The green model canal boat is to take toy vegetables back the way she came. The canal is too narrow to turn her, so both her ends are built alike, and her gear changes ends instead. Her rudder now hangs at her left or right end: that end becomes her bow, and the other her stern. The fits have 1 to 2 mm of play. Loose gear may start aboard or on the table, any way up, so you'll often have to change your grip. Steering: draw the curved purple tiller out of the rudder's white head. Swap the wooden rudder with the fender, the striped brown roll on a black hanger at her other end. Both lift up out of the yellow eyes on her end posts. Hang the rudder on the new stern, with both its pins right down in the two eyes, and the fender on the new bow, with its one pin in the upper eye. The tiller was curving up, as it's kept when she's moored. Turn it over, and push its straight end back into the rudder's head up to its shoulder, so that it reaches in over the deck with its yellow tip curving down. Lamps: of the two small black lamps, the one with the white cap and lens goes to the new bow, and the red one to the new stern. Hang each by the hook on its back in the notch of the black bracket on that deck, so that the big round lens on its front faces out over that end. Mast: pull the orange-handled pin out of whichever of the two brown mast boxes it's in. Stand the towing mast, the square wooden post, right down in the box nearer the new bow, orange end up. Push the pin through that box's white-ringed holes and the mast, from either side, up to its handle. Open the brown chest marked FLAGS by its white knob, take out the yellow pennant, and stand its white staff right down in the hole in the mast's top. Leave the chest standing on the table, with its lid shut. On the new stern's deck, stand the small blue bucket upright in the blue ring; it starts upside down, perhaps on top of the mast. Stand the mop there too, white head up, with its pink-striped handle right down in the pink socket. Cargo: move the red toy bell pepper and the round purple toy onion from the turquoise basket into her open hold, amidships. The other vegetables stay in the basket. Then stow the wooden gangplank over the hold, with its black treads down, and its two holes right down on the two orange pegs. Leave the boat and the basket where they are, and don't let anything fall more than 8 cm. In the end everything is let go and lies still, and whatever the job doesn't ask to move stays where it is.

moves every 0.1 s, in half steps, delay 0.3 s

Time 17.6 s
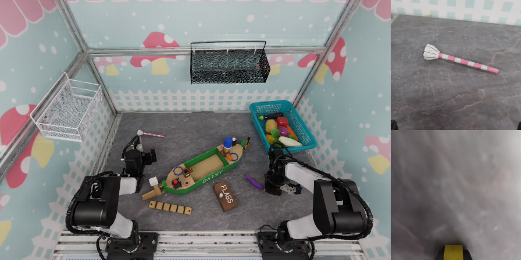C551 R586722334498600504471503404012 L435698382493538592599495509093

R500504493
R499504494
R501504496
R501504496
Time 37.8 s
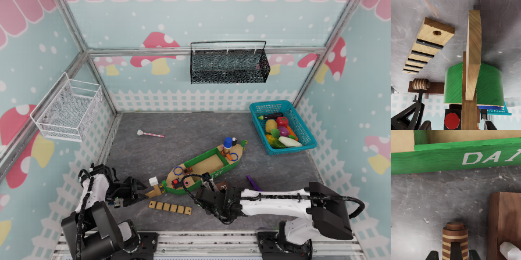C551 R516705320481587546591498542024 L449703325567571521467503594040

R503470485 L515516531509490497500
R500458486 L516514527508492495500
R502454489501500506500 L518512524507494497500
R502452489503500507500 L521514519505496496500
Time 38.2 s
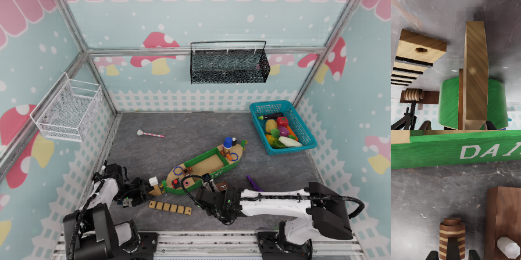C551 R517705319483588544590496543024 L454710329566572523465502594040

R501456491503500507500 L513510516505496496500
R503460492 L506506513503496495500
R503462495 L503502509502496497500
R502464497 L506500506
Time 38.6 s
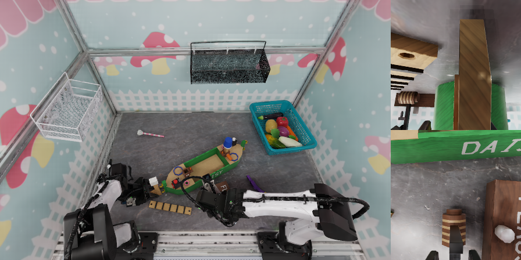C551 R518701317483588544590496543024 L457712330566571524464501593040

R499462497503502507500 L506498506
R499462497503502507500 L504498505
R498466499503502507500 L505500503
R498470499504500505500 L504498501
